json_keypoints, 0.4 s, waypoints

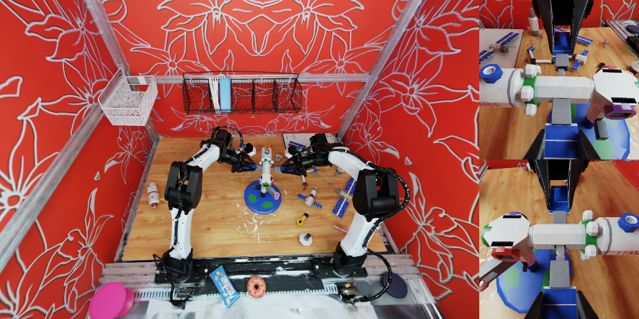R 376 -128 162, 9 85 -52, 99 -12 -1, 31. L 393 17 160, -10 -89 -44, -99 11 1, 31. Camera -148 96 863, 64 -2 -77, -3 -100 1
{"right": {"points": [365.4, -229.3, 224.4, 351.0, -124.6, 162.1, 401.6, -130.5, 161.3]}, "left": {"points": [405.5, 123.5, 213.4, 368.1, 19.5, 160.2, 418.8, 14.0, 159.8]}}

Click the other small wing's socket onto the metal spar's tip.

{"right": {"points": [366.7, -226.0, 224.3, 367.7, -123.8, 160.6, 387.5, -126.1, 160.3]}, "left": {"points": [405.5, 123.5, 213.4, 383.5, 17.8, 160.1, 403.4, 15.7, 159.9]}}
